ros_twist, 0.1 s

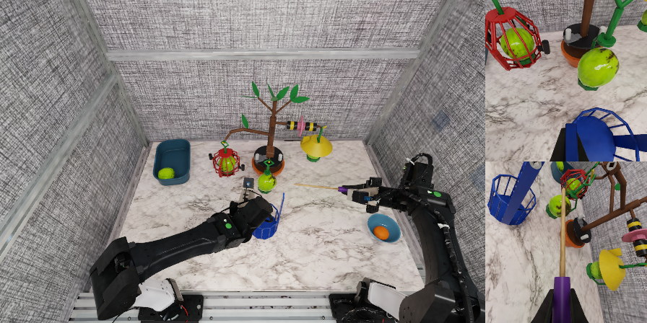R 281 -254 259, 54 69 -49, 74 -10 67, 15. L 283 54 192, 83 -13 -54, -15 -99 1, 4. Camera -123 70 887, 64 0 -77, 0 -100 -1

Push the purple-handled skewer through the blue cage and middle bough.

right_twist: {linear: {x: 0.101, y: -0.019, z: 0.067}, angular: {x: -0.04, y: -0.23, z: -0.02}}
right_gripper: {position: 0.000}
left_twist: {linear: {x: 0.000, y: 0.000, z: 0.000}, angular: {x: 0.00, y: 0.00, z: 0.00}}
left_gripper: {position: 0.000}
